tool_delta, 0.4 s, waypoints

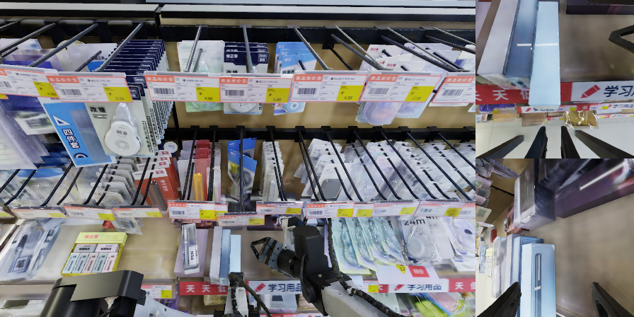R 82 686 344, -56 59 59, 71 70 -3, 73. L 9 700 212, 3 68 74, 100 -3 -2, 16. Camera 749, 1 69 73, 100 -1 0

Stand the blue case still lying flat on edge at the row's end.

R500500500500500500501 L526492532500497499499
